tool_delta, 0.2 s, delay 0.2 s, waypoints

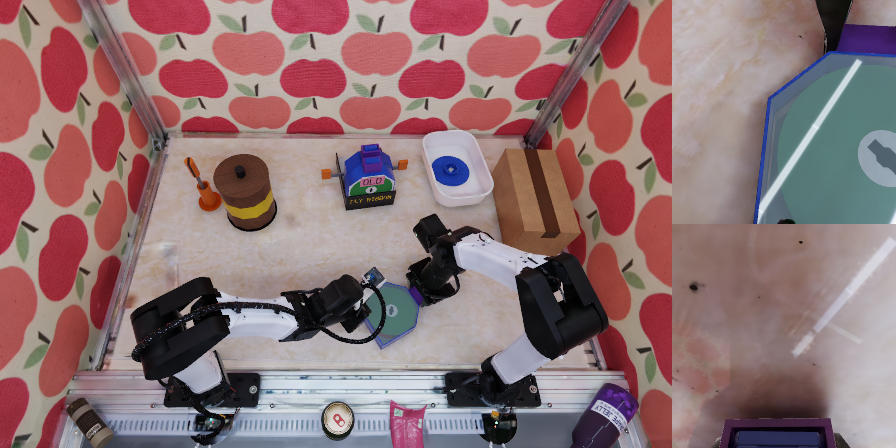R 214 937 357, -19 98 -9, 51 2 -86, 46. L 77 904 333, 59 69 43, 58 2 -81, 0. Camera 963, 1 86 51, 100 -1 0

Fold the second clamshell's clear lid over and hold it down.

R535423436531521460454 L530396469526517477500
